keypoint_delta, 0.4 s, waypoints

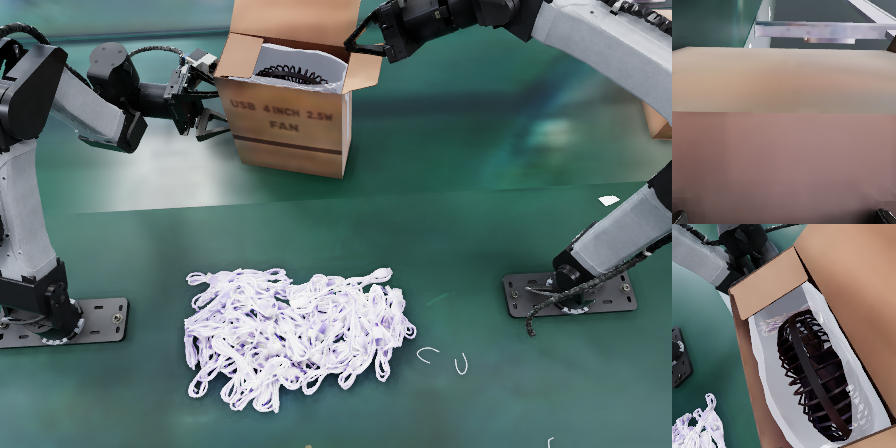R 15 518 511, -83 55 13, 42 44 79, 0. L -192 698 548, 99 0 -14, 1 -100 2, 85. Camera 809, -1 90 43, 100 2 0

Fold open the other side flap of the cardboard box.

R445506498519523522521513526 L499500500500495500500504500
